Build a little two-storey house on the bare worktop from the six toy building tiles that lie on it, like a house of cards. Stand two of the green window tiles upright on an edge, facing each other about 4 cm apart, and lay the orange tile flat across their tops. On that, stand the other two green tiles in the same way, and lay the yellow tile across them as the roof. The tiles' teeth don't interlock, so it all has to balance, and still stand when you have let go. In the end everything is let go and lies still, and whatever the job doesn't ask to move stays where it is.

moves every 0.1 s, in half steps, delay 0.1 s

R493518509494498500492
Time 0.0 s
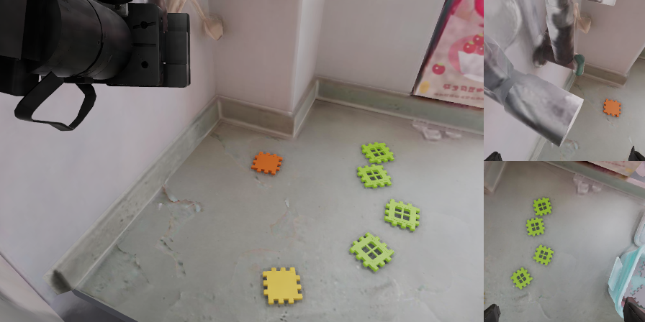C544 R582543334500589546600500500092 L471547339504554584600500495092

R487538517488496501492
R480560528480494500489
R477570536478494500492
R479564536480496500500
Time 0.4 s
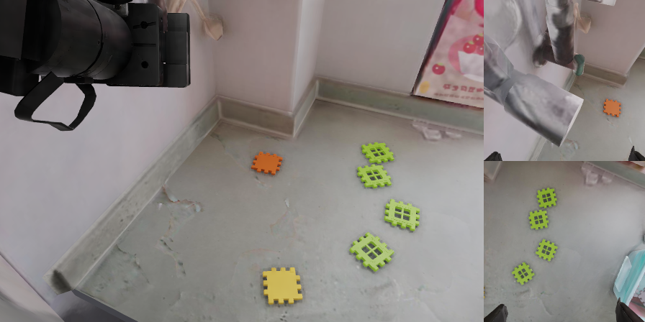C544 R579551337497592539600501505079 L471547339504554584600500495092

R481564536482498497493
R479564536482498497493
R477572538478498498500
R484554529484500497500
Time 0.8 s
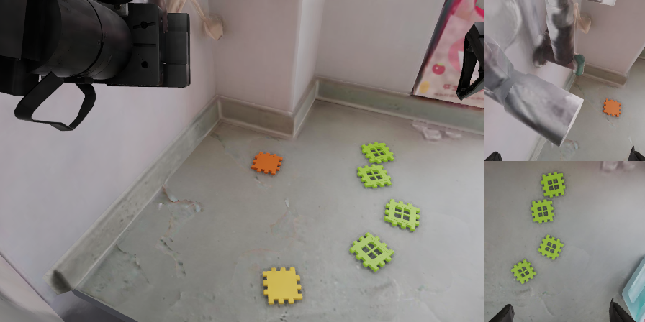C544 R574564343496597524600502510070 L471547339504554584600500495092

R484554529484500497500
R483556532484498497500
R477568538480496496500
R483554532486498497500
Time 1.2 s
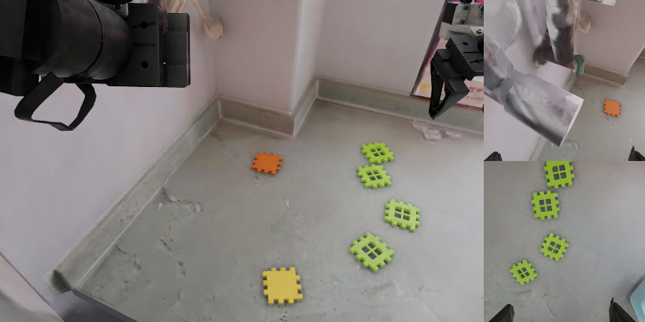C544 R572573346496599514599503512070 L471547339504554584600500495092

R483550534486498495500
R481550538486498495500
R476562546482496495500
R481544540490498497500
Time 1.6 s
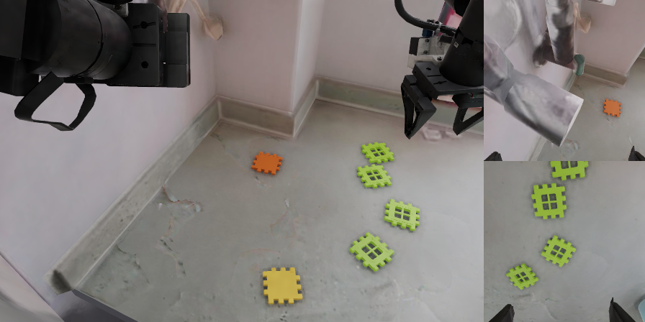C544 R567586351496600498599504516070 L471547339504554584600500495092

R483540540490498495500
R482540546490496495500
R476558548485494493500
R481548534488496495500
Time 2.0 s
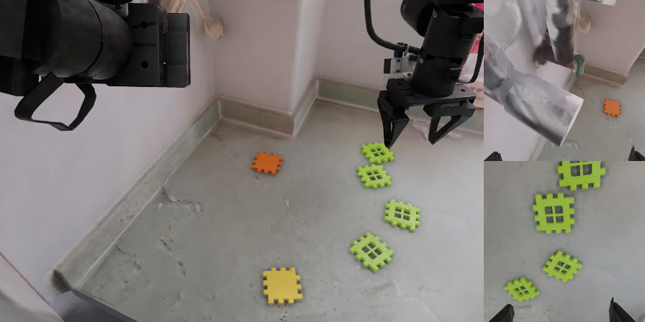C544 R564596357498599489598504519070 L471547339504554584600500495092

R483546532488496495500
R485538533490498495500
R485544535490496495500
R486544527490496495500
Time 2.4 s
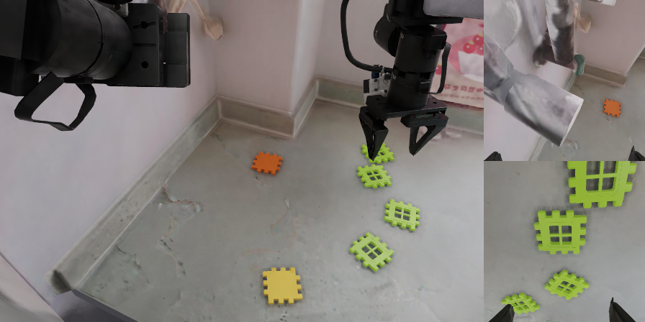C544 R562604360499598480598505521070 L471547339504554584600500495092

R490530525494498495500
R494520521
R494516519500498496500
R495516518
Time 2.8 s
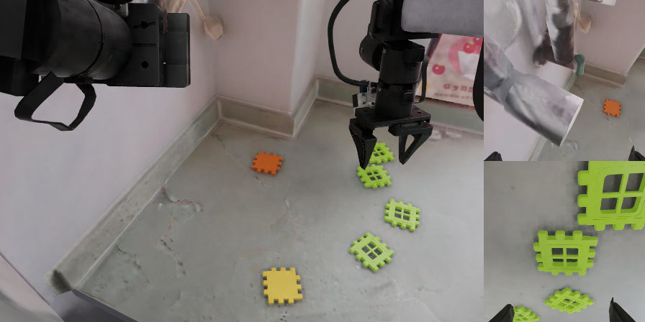C544 R561610361501596473597505522070 L471547339504554584600500495092

R495518518500498496500
R495516516
R495516516
R495514516502498496500
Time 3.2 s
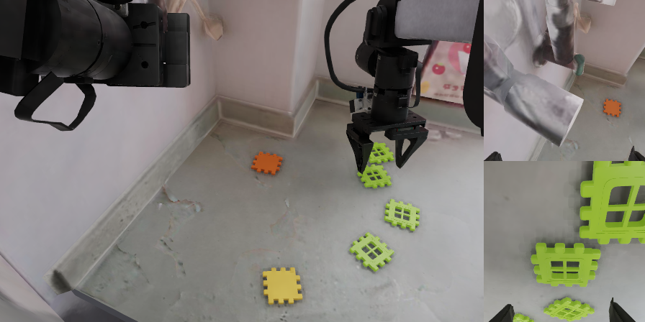C544 R560614362502596471597505523070 L471547339504554584600500495092

R495512514
R495510514
R497504516
R497500514
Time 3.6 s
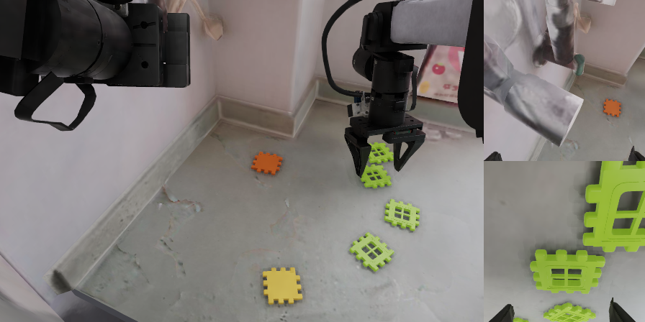C544 R560615362502595470597505523070 L471547339504554584600500495092

R497500514
R497500514
R497500514
R497500512
R499500510
R500500506
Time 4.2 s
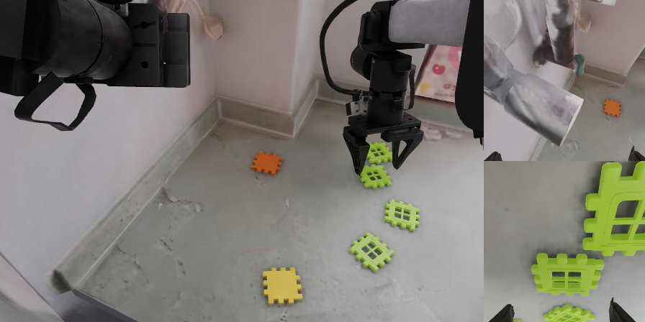C544 R560615363504596471597504524070 L471547339504554584600500495092

hold
hold
hold
R502510504
R502516506
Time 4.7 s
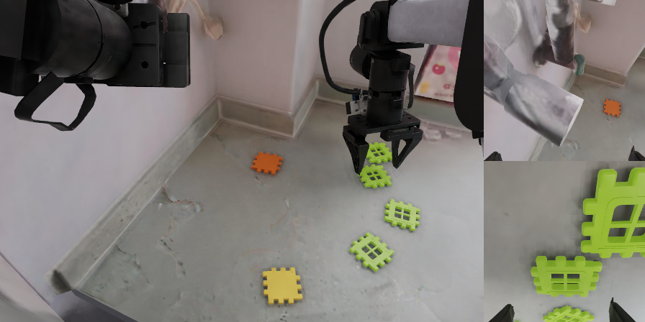C544 R560615364504596472597503524070 L471547339504554584600500495092

R502520504
R504514502
R504512500
R506514500
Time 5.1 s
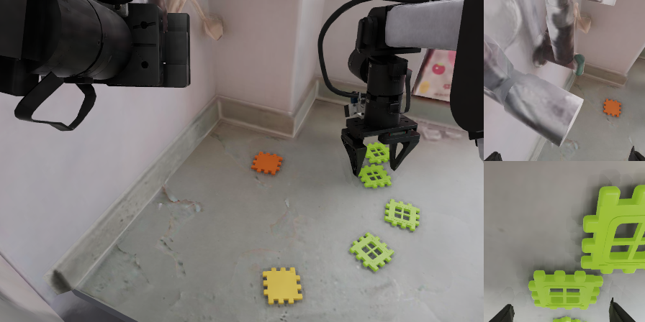C544 R560618365504596472597503524070 L471547339504554584600500495092

R506516500
R506516496
R505516494
R505512494
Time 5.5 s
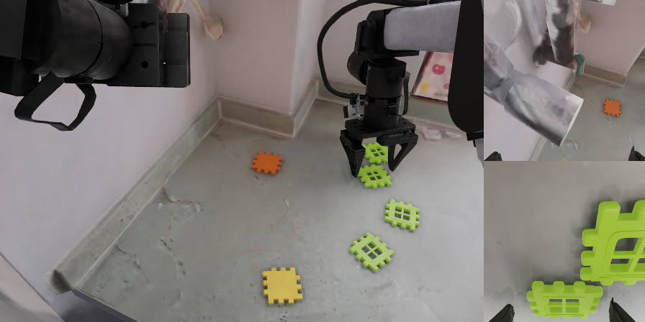C544 R560619366504596473597503524070 L471547339504554584600500495092

R505510492
R507508489
R507508489
R507508489
R505508490
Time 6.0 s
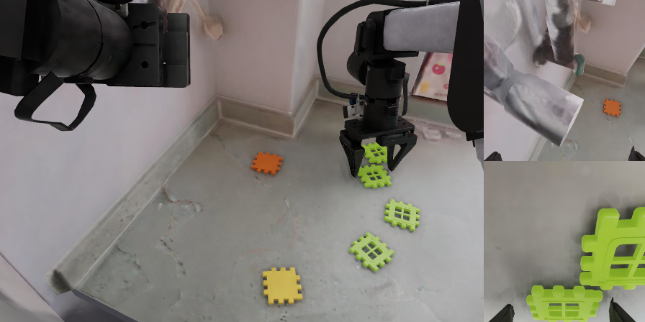C544 R560620366504596473597503524070 L471547339504554584600500495092

R503506490
R502504494
R502502496
hold
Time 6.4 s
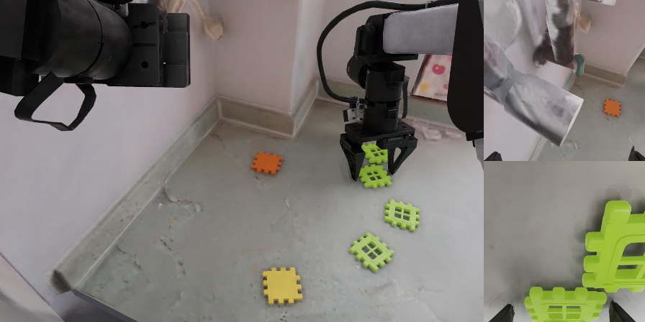C544 R560621364504596472597503524070 L471547339504554584600500495092

hold
R500500500502500500495
R500500500502500500495
R500498498502500500490
R498498498500500502490
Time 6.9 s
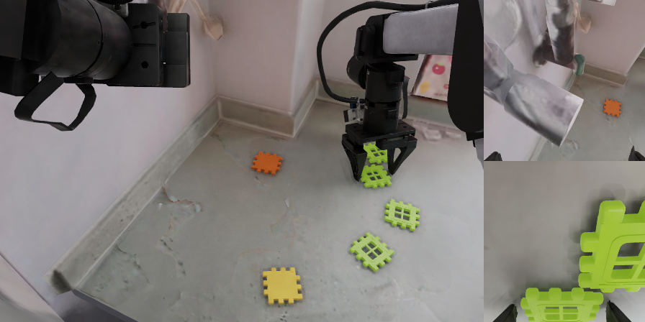C544 R561621365506596472597501524061 L471547339504554584600500495092

R494498498500500504490
R494498498500500504490
R494498498500500504490
R492498499500500504490
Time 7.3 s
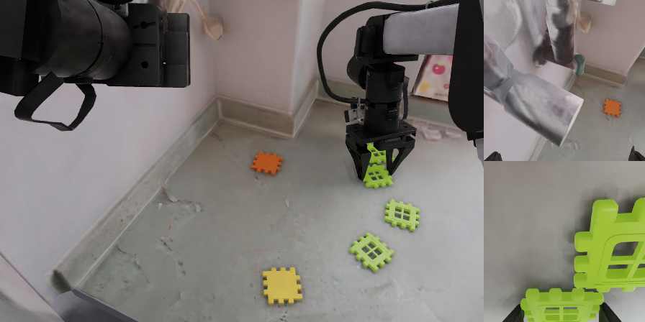C544 R561621365507596473597500524054 L471547339504554584600500495092

R494498498500500504495
R494498498500500504495
R491482509506500505495
R487466517512498505505
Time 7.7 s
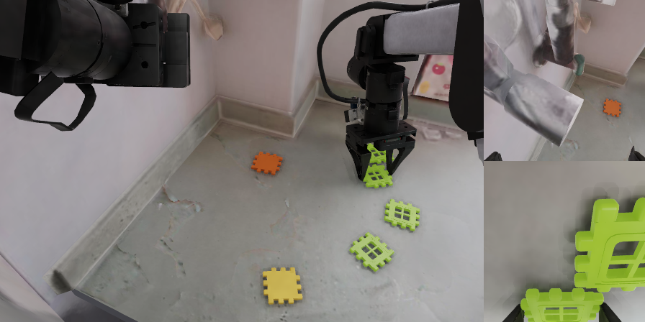C544 R561621364506596473597501524054 L471547339504554584600500495092

R475458514525492508500
R467448511535486509500
R452442502541480511500
R437440491541476509500
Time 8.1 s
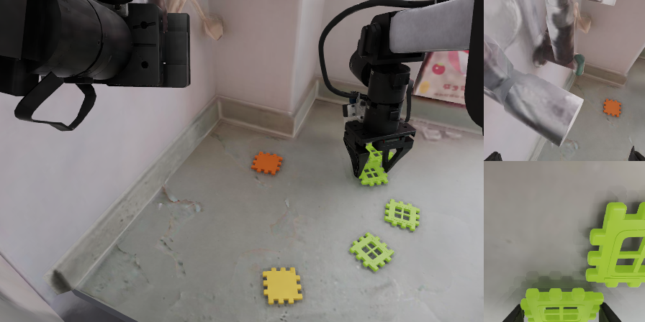C544 R557618365501599486596503529054 L471547339504554584600500495092

R429444486543474511500
R427448486543474511500
R428454484541476513500
R428460484541476513500
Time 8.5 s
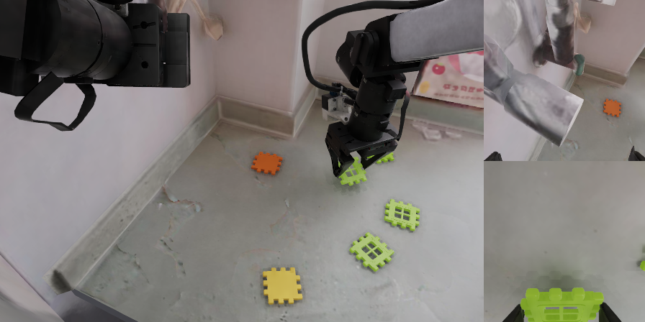C544 R544614362493599509590503543054 L471547339504554584600500495092

R428464482539478515500
R428464482540478517500
R428466482538478519500
R428466482538478519500
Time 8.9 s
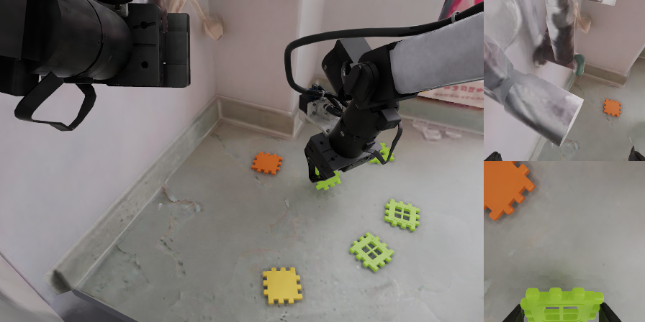C544 R532612358480593529584501554054 L471547339504554584600500495092

R426468482536478521500
R426470480536478521500
R426472482534478523500
R424472482534480525500
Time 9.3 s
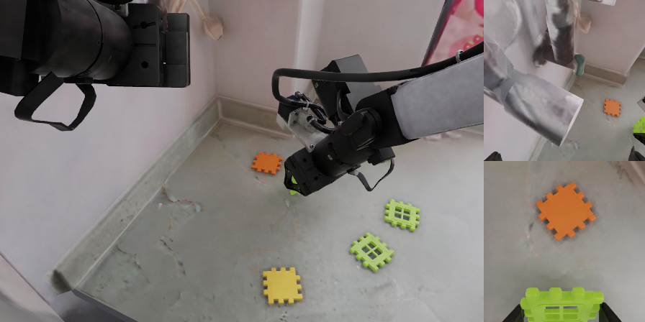C544 R520611355463582543576500565054 L471547339504554584600500495092

R424472482532480527500
R424474480532480527500
R426474482531480530500
R426480482527480530500
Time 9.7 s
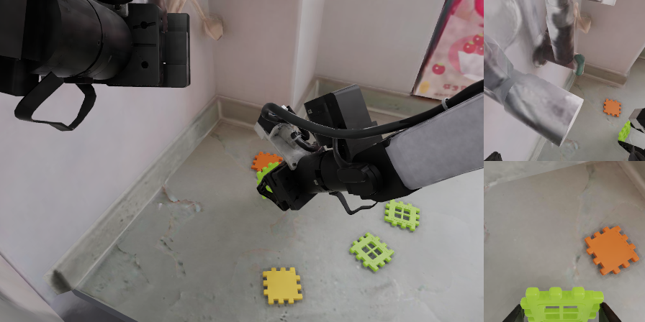C544 R508608352443563553566497575054 L471547339504554584600500495092

R430494480521480530500
R438510477514482527500
R454514482506488520500
R461514487503490518500
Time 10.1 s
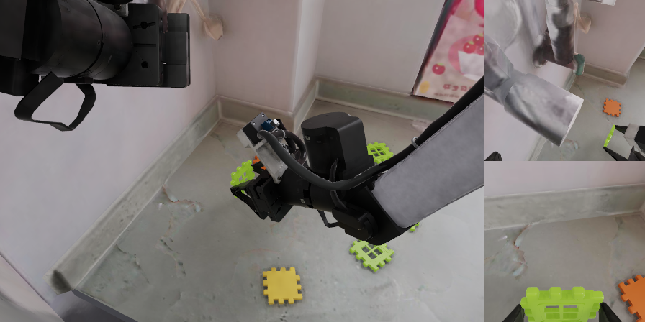C544 R498607349428545553557495582054 L471547339504554584600500495092

R463508495506492520500
R467512495505492518500
R473514494501494514500
R480514496499496510500
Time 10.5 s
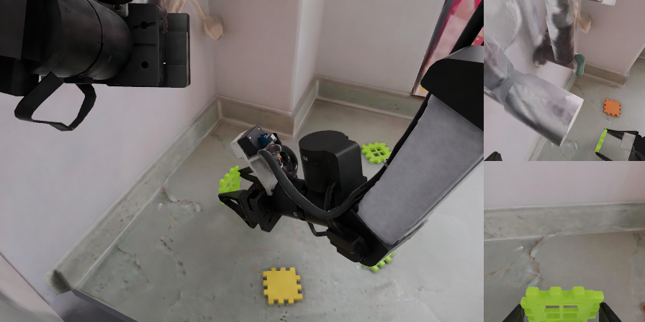C544 R493608347421534551553495585054 L471547339504554584600500495092

R484514499499498508500
R488518501499500508500
R488518503497500508500
R488520503497500506500
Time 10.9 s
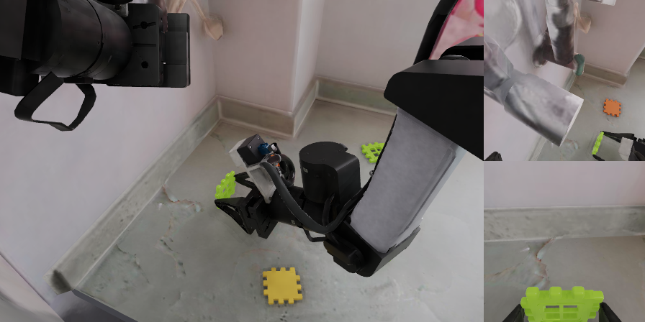C544 R492610347419530550550495586054 L471547339504554584600500495092

R490512505497502506500
R491504507496502504500
R493498509496504504500
R493496509496504504500
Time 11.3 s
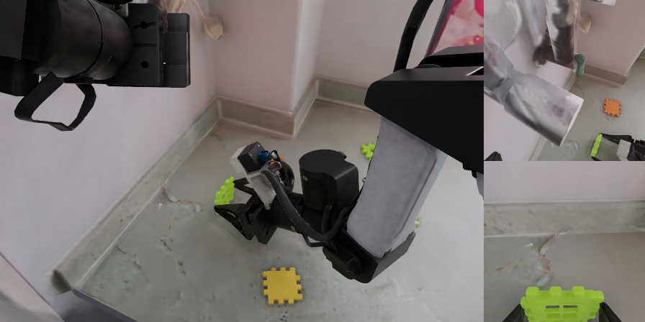C544 R492613346417529548549495587054 L471547339504554584600500495092

R493498511496504504500
R493498511498504504500
R493496511
R493492511
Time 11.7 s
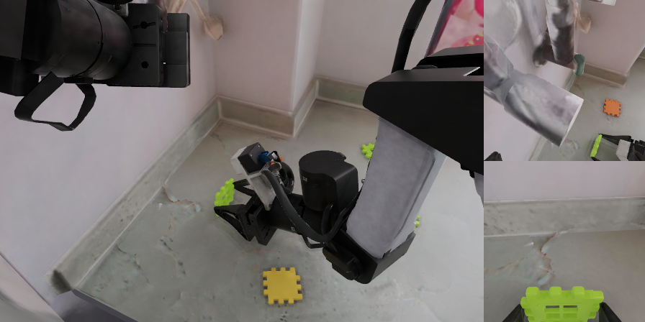C544 R491613346417530548549498587054 L471547339504554584600500495092

R495490512
R497492510
R501496508
R500500504
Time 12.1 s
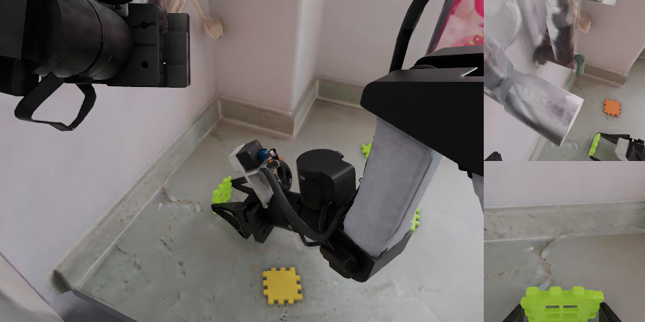C544 R491612347417528548550498587054 L471547339504554584600500495092

hold
hold
hold
hold
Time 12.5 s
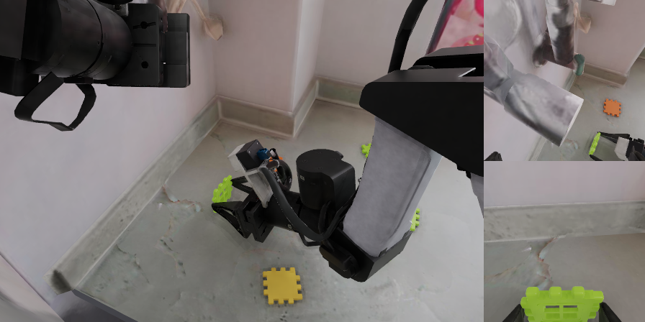C544 R491612347418528549550498586054 L471547339504554584600500495092

R500504500500502500500
R498510500
R498516500500504498500
R500516500
R500512500
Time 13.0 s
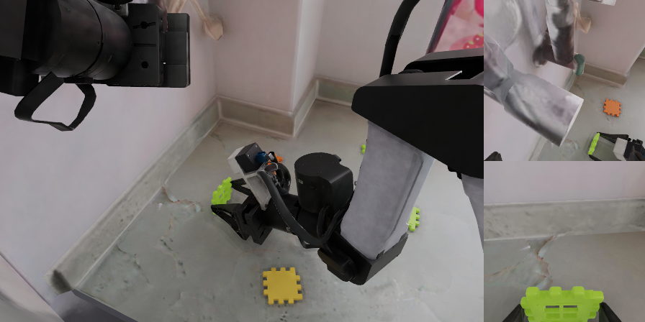C544 R490614347418529550551497586054 L471547339504554584600500495092

R500506502
R500504500
hold
hold
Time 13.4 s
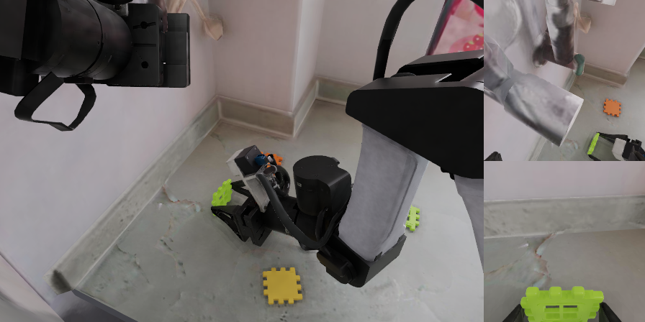C544 R490615347419529551552497585054 L471547339504554584600500495092

hold
R500502498500500500516
R500502498500500500516
R502502500500500500509
hold
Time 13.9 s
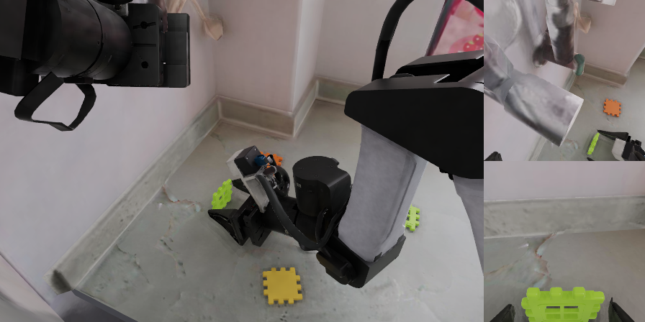C544 R490615347419528551552496585069 L471547339504554584600500495092

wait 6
R513500491
R523498484498500498500
R536496475494500495500
R544484474493500491500
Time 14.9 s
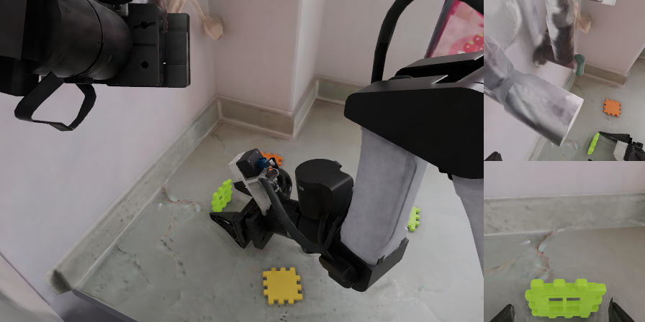C544 R492616345419530551552497585069 L471547339504554584600500495092

R553468482491496483500
R557462485490492475500
R563460491491488469500
R566460493493486466500
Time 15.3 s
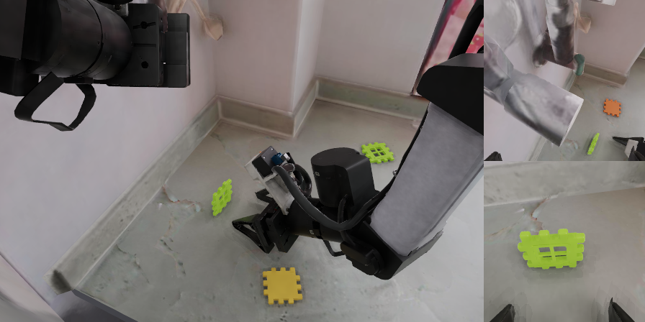C544 R504617342427552544554504584069 L471547339504554584600500495092

R562460501495482466500
R557452513499482468500
R558452517501480468500
R560456517501480468500
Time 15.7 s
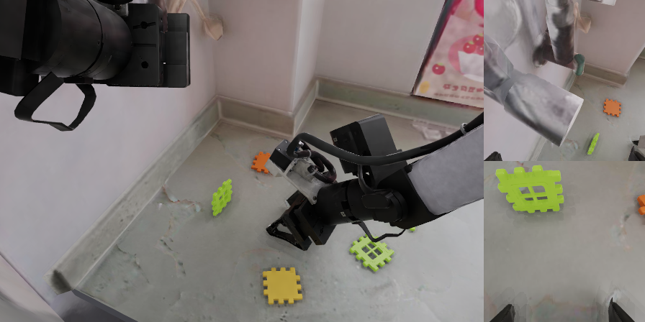C544 R517617339440574530551507586069 L471547339504554584600500495092

R562460519501480466500
R566462523501480464500
R570466524501482460500
R574472524501482458500
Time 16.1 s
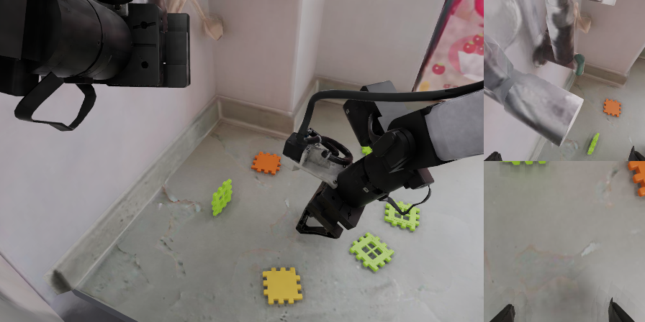C544 R526615339453586518547508588069 L471547339504554584600500495092

R578482522496484456500
R584492517492484452500
R586494515490484453500
R586492515490484451500
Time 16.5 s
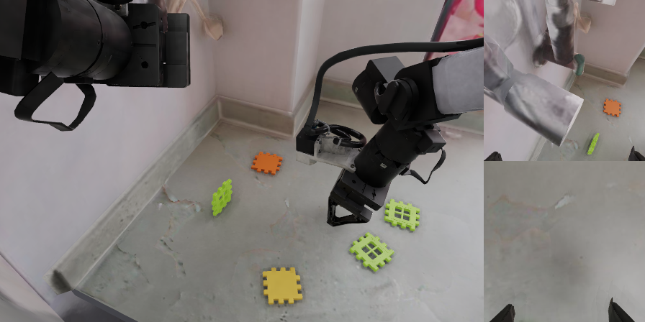C544 R540613340476597506543505590069 L471547339504554584600500495092

R587492513488486451500
R587494513488486451500
R589496511486488451500
R583496509488488453500
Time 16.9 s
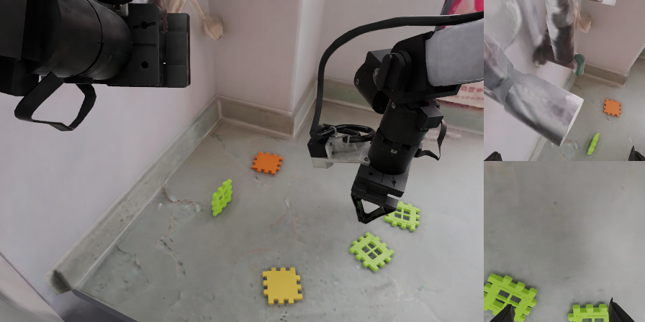C544 R550613341496600497540504592069 L471547339504554584600500495092

R563496509491488463500
R555498508491490467500
R549500506491490469500
R545500504492492471500
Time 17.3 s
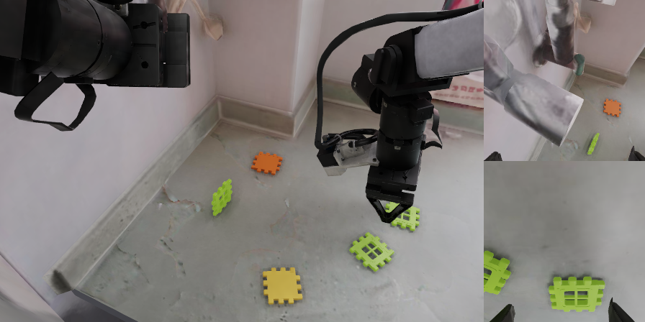C544 R558614342515598490537503593069 L471547339504554584600500495092

R536498503492492477500
R526500504495494482500
R518502503497494486500
R514506501495494488500
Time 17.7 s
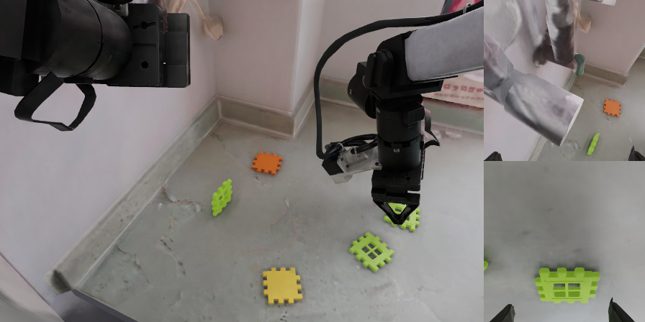C544 R563615342527595487536503593069 L471547339504554584600500495092

R512508501495494488500
R512510501495496490500
R508504503497496492500
R506498503500496494500
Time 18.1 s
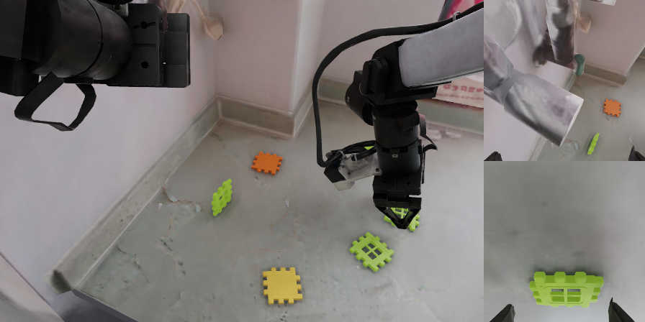C544 R565618342531594485536504593069 L471547339504554584600500495092

R504494504
R502494504
R500494502
R500494502
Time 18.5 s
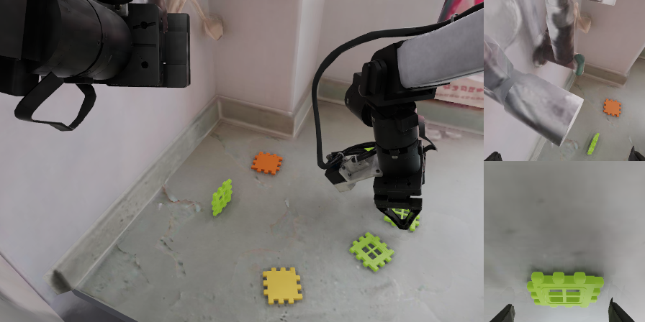C544 R565618342532593484536503593069 L471547339504554584600500495092

R500494502
R498496504
R498496504
hold
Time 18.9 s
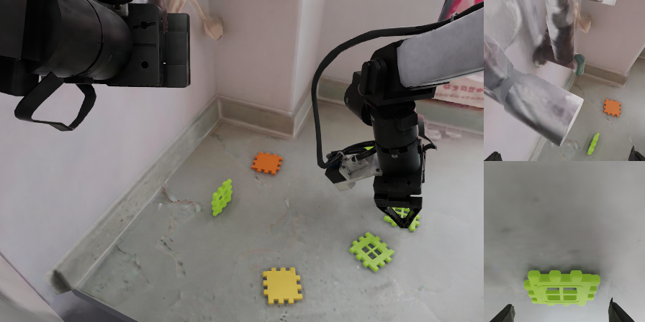C544 R565617342533593485535502594069 L471547339504554584600500495092

hold
hold
hold
R500506498
R498512498
